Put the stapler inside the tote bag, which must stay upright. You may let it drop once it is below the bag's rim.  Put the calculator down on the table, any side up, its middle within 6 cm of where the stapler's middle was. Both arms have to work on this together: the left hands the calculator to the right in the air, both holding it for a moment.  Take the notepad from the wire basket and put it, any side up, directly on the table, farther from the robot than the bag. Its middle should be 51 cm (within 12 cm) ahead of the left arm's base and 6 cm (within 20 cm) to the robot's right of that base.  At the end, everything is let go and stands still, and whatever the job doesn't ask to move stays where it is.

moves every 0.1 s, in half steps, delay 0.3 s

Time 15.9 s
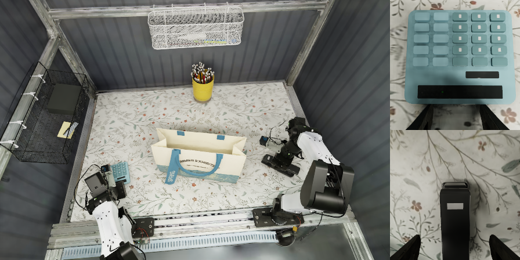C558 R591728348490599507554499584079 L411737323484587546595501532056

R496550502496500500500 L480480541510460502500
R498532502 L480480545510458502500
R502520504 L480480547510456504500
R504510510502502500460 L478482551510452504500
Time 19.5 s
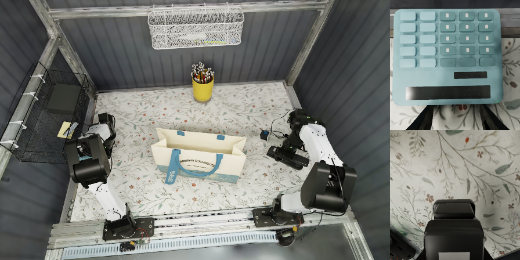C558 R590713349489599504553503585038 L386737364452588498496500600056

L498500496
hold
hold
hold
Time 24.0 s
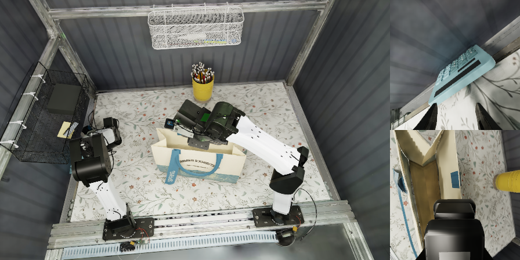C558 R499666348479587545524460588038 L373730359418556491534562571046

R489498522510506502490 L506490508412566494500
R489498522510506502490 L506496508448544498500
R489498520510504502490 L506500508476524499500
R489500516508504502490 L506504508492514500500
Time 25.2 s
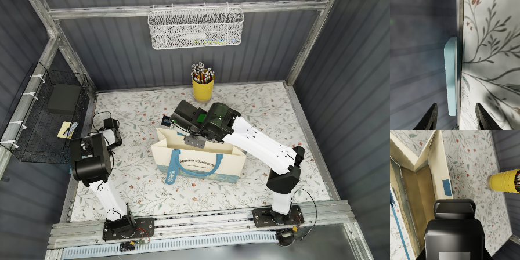C558 R498666351480584551528456585038 L373731360417555492555583501046

L504506504
L504502504
L504500504
L504500504
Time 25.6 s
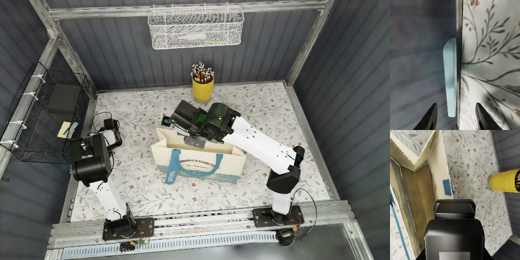C558 R498666351480584551528456585038 L373731360417555493555583501046

hold
hold
hold
hold
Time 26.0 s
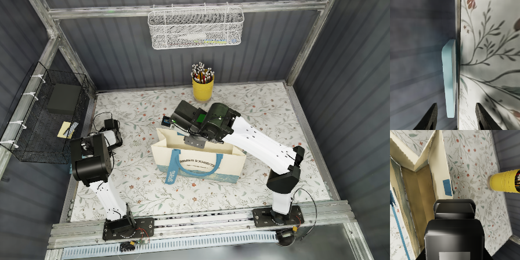C558 R498666351480584551528456585038 L373731360417555494555584501046

R497514488486490499490 L482502507502502500500
R493530478472482501490 L463504514504506500500
R493542478464480500490 L453506512504506500500
R493548482462480500490 L446510503
R494554492464482498490 L452510502500500498491
R492560492464482498490 L458510502500500498491
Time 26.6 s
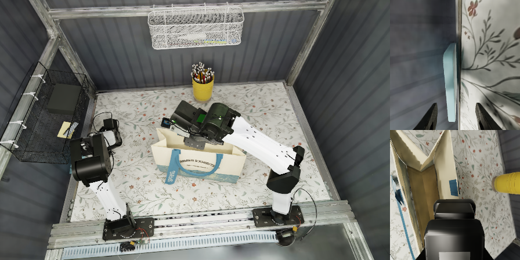C558 R497667349478587545525461588038 L371731362416555496555584500046

R490564492464482498490 L464512496500498498490
R488564493464484500490 L464508494500496500495
R486558493466484504490 L472506497
R486554493466484508490 L482504499
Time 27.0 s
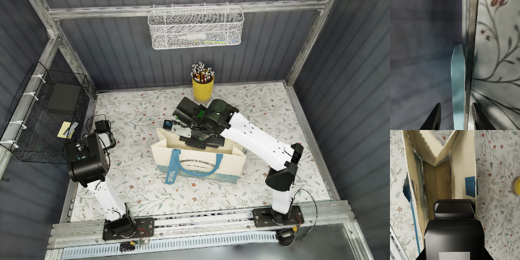C558 R497674348476593529520475595038 L365733360417555495555583500036

R492552498468490507490 L490502504502500500467
R498550504472494503490 L492500506504500500467
R498536504480494503490 L492500504504500500487
R496522500486494503490 L484492501502498504488
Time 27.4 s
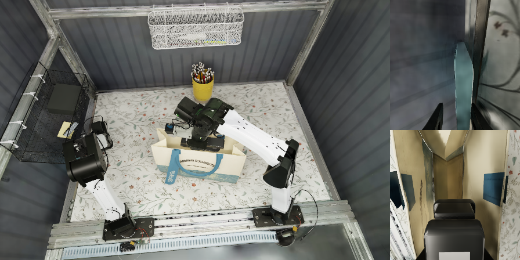C558 R498684347477596512516491598038 L362734359417555493555583500014

R494510496490494506514 L484492501502498504488
R492504494490494506507 L484492501502498504488
R494504494490496504506 L484492501
R496506494490496504500 L484492501
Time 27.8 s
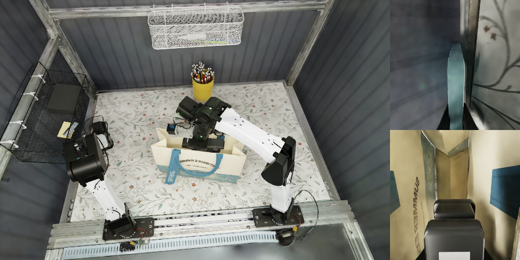C558 R498688349478597508516496599038 L363735360418557495557582500012

R496506494492496502500 L484492501
R496506498494498502500 L484492501
R498508498 L494478492498496504490
R500506498 L507466484494494502490
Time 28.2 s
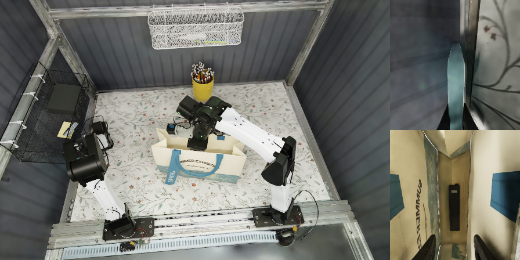C558 R498688348476597506515498599044 L363735360418557495557582500012

R500504498 L515454485494494502490
R500504498 L521440485494494502490
R506484506514506493500 L524432491500496504490
R511464513529512489500 L524426499504496506490
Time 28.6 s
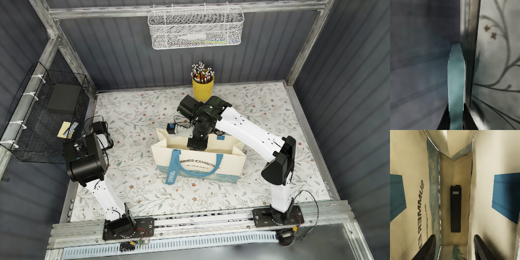C558 R498688348475597504514500599044 L363735359418557493557582500012

R515440517541516490500 L520424505506496506490
R515422515548518492500 L518420509510496508490
R512408509548518500500 L515418513512496511490
R508394504548516508500 L515418515514496511490
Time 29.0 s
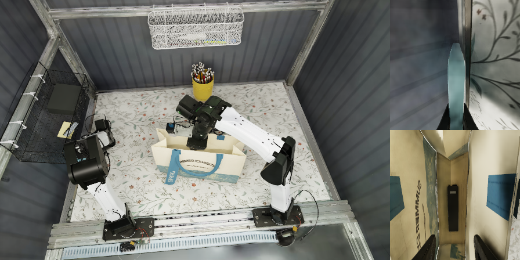C558 R497685349477597512515492598044 L369729358419559491559581496012

R518406507527520519500 L531414519517508513490
R526422511507524528500 L545410522521520517490
R530444511499522524500 L537422516519518517490
R526456511489524528500 L541426518519522517490
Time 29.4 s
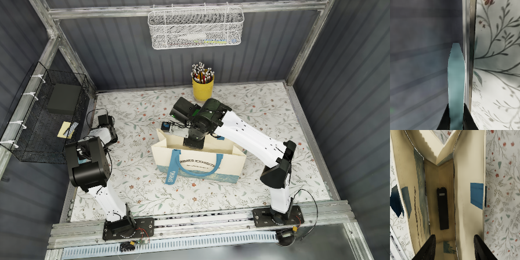C558 R495676349476593529518475595044 L373723361419558495559581497012

R518462507482522533500 L543428524519526517490
R514464503485518529500 L533438518515520517490
R516460503484520533500 L541426526519524517490
R512460501482520535500 L543420532523526515490
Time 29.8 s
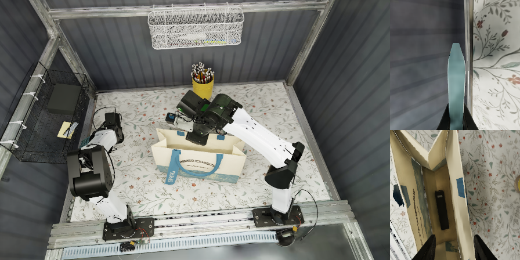C558 R498672351471592527528481594044 L381716363417556508555583495012

R510464498484518533500 L539428524519522513490
R510462502484518533500 L545422528521524513490
R506462500482518535500 L547420532522526511490
R506464500484516533500 L545426528520524511490
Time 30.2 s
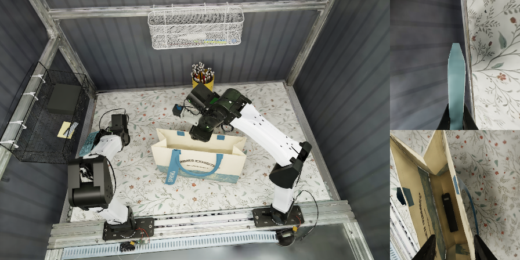C558 R500670352462591520538496592044 L389710366418552524551586491012

R508464502484518533505 L549420530520526509490
R506462500484518535505 L553418532520528507490
R506462500484518535500 L551420530518528505490
R506462500484518535500 L556416535518528501490
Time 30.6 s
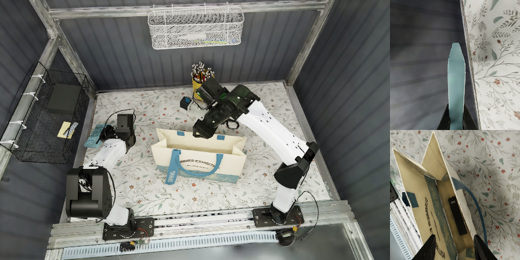C558 R502669354452587513546513588045 L399701370421547540546588488012

R506460502484518535500 L558412537516530499490
R504462502484516535500 L560408541516530499490
R506460502484516535500 L562400539516532497490
R506460500484518535500 L562400537516532495490
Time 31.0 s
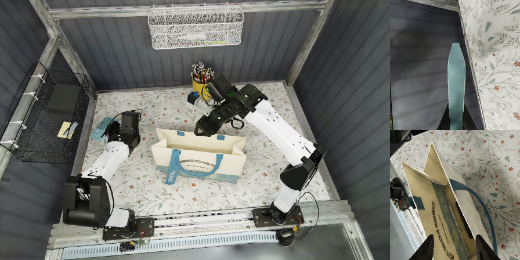C558 R503668354442581508551528581048 L408695374427544553542589483012

R506460500484516535500 L562402535514530495490
R506460500484516535505 L563402533512532495490
R504460500484516535505 L565402529510532494490
R504460500484516535500 L565404527508532494490
